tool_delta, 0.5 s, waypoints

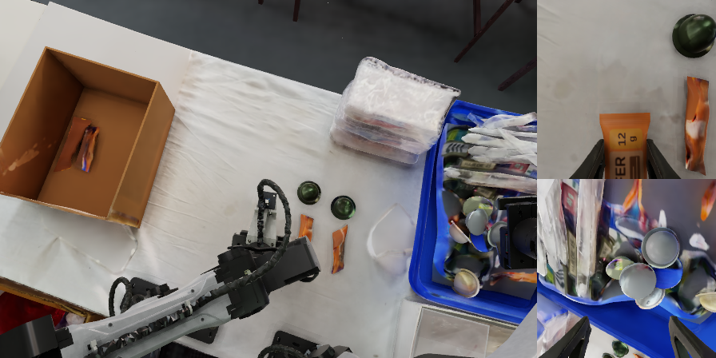R 411 630 65, 12 94 31, 9 30 -95, 71. L -12 718 46, 6 91 41, 99 1 -15, 37. Camera 775, 0 97 23, 100 0 0

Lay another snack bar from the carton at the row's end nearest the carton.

R489508546482525523501 L504501530500499500495
